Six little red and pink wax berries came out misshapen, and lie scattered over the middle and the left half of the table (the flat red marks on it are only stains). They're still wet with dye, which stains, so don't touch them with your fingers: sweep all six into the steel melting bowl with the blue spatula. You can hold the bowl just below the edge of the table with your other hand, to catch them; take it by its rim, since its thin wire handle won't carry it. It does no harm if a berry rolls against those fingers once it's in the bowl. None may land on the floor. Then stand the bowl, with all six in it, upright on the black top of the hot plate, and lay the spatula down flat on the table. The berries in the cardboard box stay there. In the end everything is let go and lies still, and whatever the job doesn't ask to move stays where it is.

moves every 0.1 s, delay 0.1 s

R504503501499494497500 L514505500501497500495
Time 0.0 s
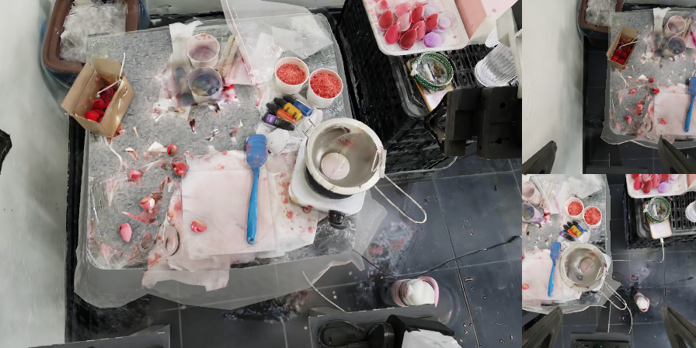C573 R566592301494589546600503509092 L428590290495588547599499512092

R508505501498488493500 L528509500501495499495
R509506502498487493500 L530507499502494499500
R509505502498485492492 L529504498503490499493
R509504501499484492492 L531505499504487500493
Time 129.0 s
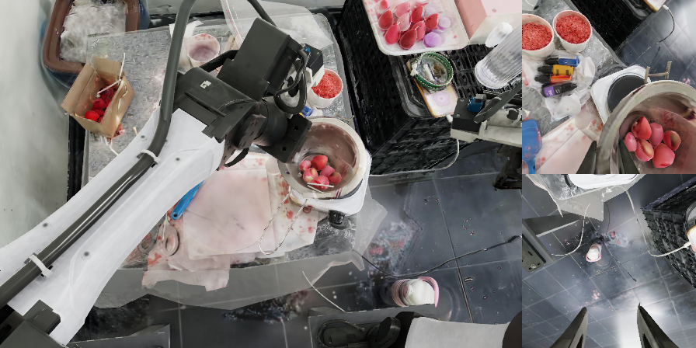C573 R590613294500600498537502593044 L523631312551583522573472438017

R501501506 L514510505501500502490
R501502504 L511508506
R501501503 L508508507502499502490
R501500502 L505507507503498502490
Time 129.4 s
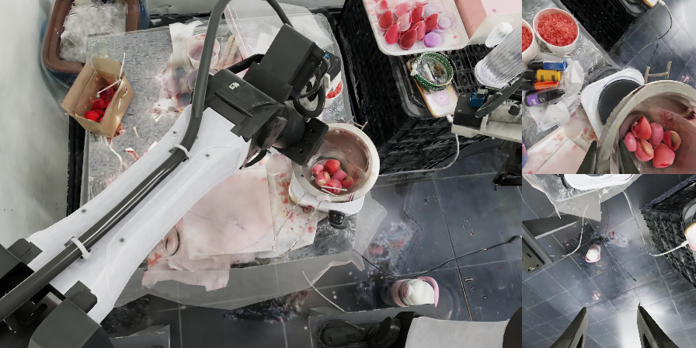C573 R590613295500600498538502592044 L528634312551584520572471437017

R500500502 L504507507503498502490
R500500502 L503508506502498502490
R500500502 L502509506502498502490
R500500502 L503509506502498502490
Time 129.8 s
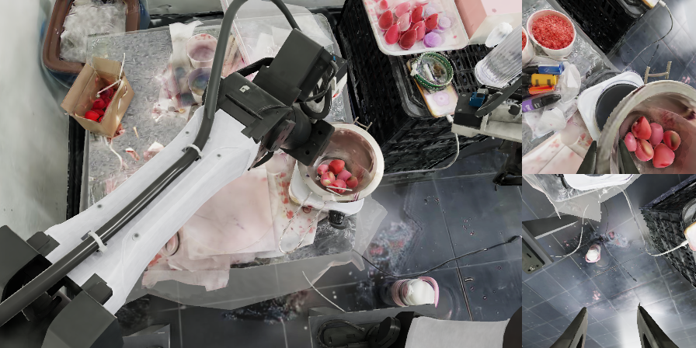C573 R590613295500600498538502592044 L531636313551584520572472437017

R501500502 L502507506502499502490
R500500502 L500506505
L498504506502498502490
L498501505503498501490
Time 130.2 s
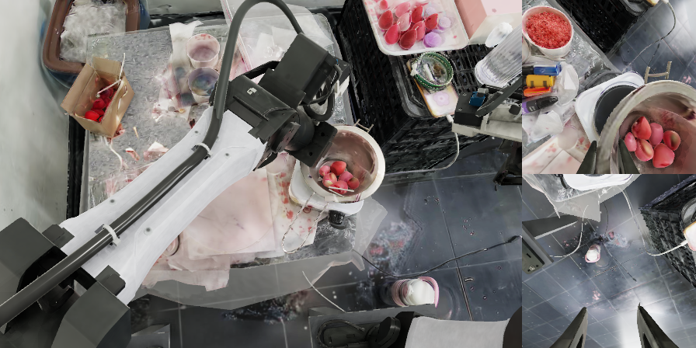C573 R590613295500600499538501592044 L532638313550584520573472437017

L498501505503498501490
L497502504
L496503503
L496502503
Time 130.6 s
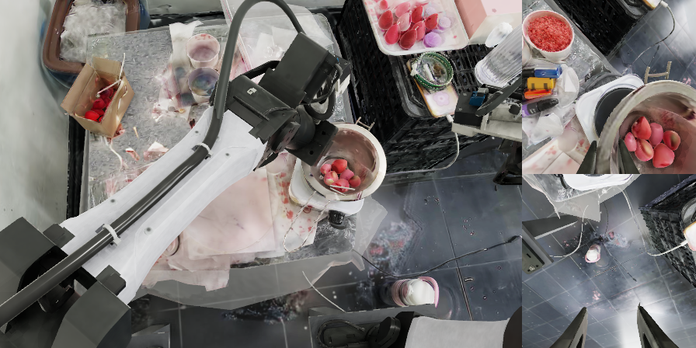C573 R590613295500600499539501592044 L532637313551584521573472437017

L496503503
L496502503
L496502503
L496502503
L496502503
L496502503
L497502502
L497502501
L498503500
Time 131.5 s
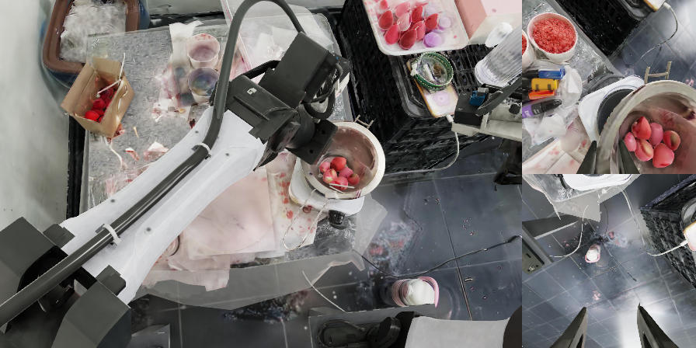C573 R590613295500600499539502592044 L532637314550584523573473438017

L498502499
L498502499
L498503499
L499503499
L498502499
L498502499
L498502499
L498502499
L498503498
L499505499
L500508500
L500510499
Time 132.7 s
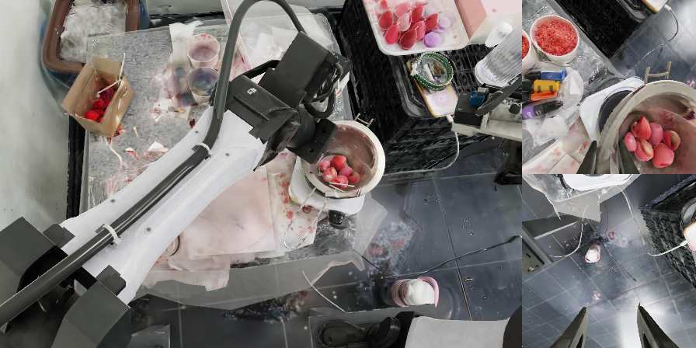C573 R590613295500600499539502592044 L532637315550583524574474437017

L500513499
L500517498497500502490
L500518498497500502490
L500519498497500502490
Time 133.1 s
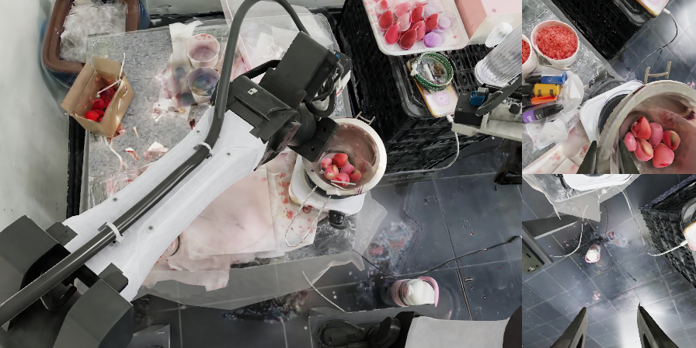C573 R590613295500600499539502592044 L532638316550583525573474437017

L501518499
L500517498
L500519497497500502490
L500519497497500501490
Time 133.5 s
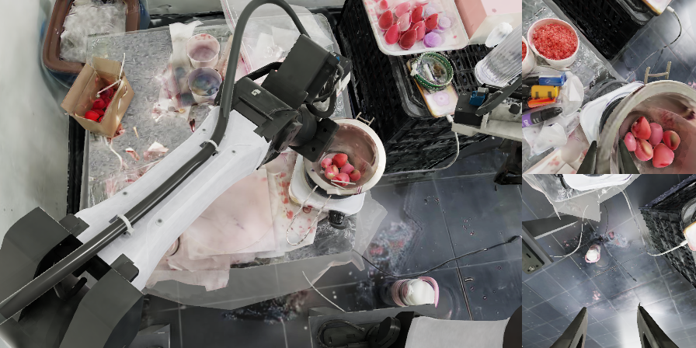C573 R590613295500600499539502592044 L533640316550583525573474437017

L500518497497500501490
L500519497497500502490
L500520497497501502490
L500519497497501501490
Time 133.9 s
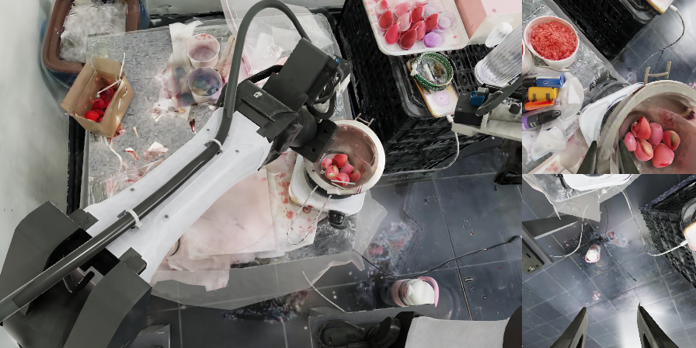C573 R590613295500600499539502592044 L534642317550583525573474437017

L500519497497501501490
L500522496496501502490
L499524496496500502490
L499526496496500503490
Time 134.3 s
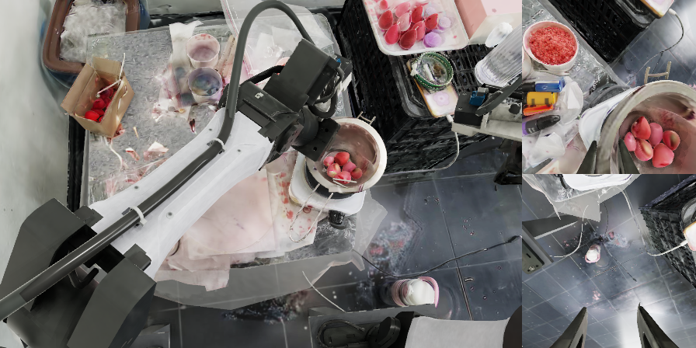C573 R590613295500600499539502592044 L535642318552581526573474437017

L500500500500500500490
L500500500
hold
hold
L500501500500500500526
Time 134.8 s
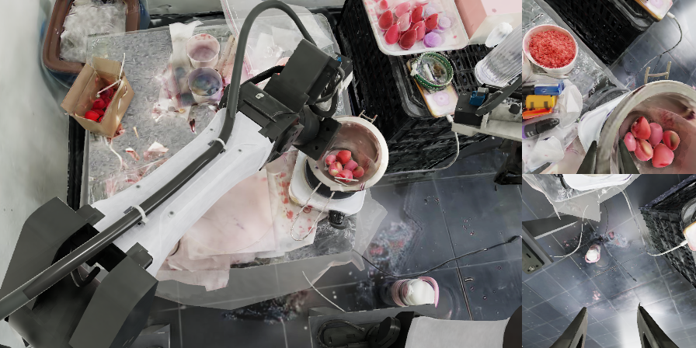C573 R590613295500600499539501592044 L535642319553581526573473437017

L500501500500500500526
L500501500500500500520
hold
hold
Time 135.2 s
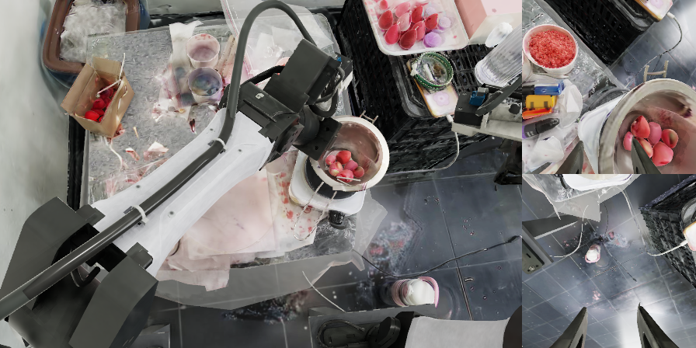C573 R590613295500600499539501592044 L536642319553581527573473437042

hold
L497488498
L494474496
L490457495
L489440497503500498500
L478430491505500496500
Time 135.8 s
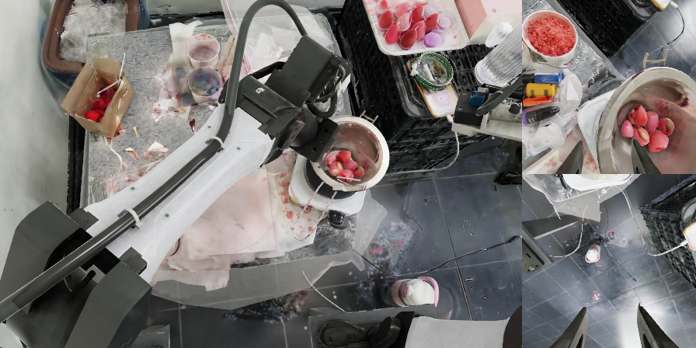C573 R590613295500600499539501592044 L533638315549584522574473439042

L467430485506501496500
L461441482505501496500
L460454483504501498500
L472478487
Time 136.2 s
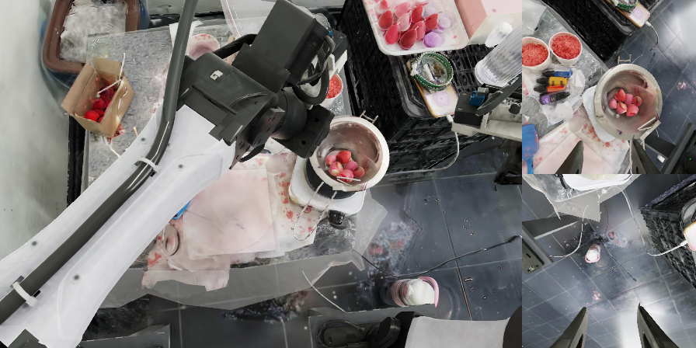C573 R590613295500600499539501592044 L524616310553580527573473437042

L484496492
L491505496
L491507497
L491505497
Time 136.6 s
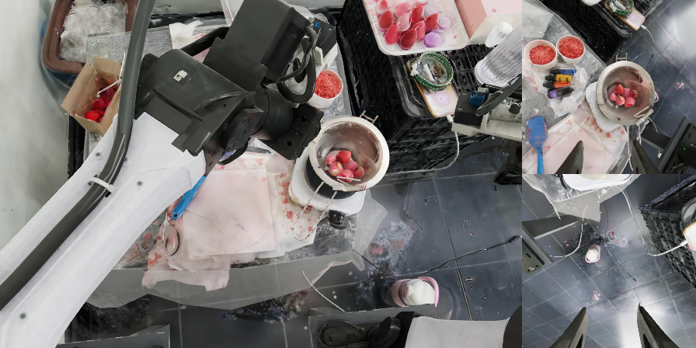C573 R590613295500600499539501592044 L522613309554580527572473436042

L491506497
L491505497
L491505498
L491505498
L491505498
L491505498
L491505498
L491505498
L493502498
L496499499
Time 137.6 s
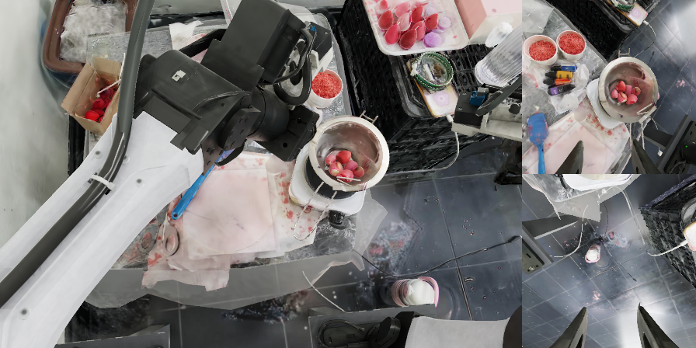C573 R590613295500600499539501592044 L520615308552581525573473437042

L498497499
L498497499
L498497499
L499497499
L499497499
L498497499
L498497499
L498497499
L499497499
L498497499
L499497499
L499498499
L499498499
L499498499
L499498499
L499498499
L499498499
L499498499
L499498499
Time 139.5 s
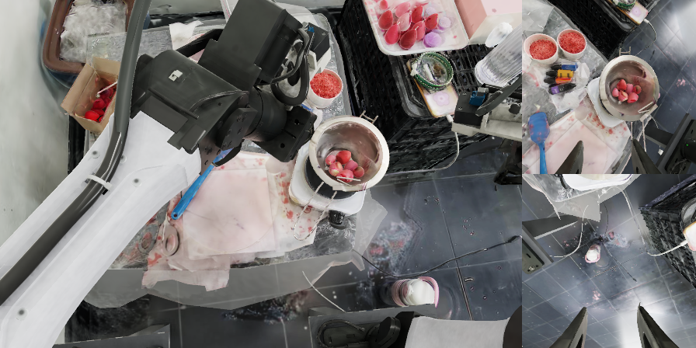C573 R590613295500600499539501592044 L520615308553581526572473436042

hold
hold
hold
hold
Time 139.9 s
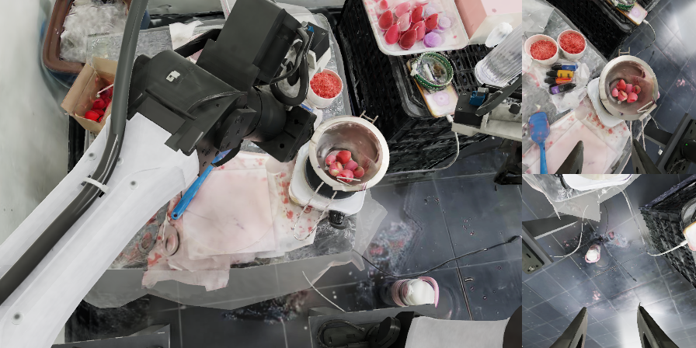C573 R590613295500600499539501592044 L520615308553581526572473436042

hold
hold
hold
hold
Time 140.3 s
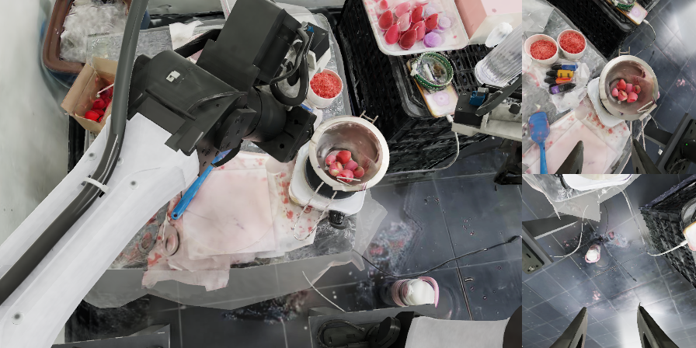C573 R590613295500600499539501592044 L520615308553581526572473436042

done
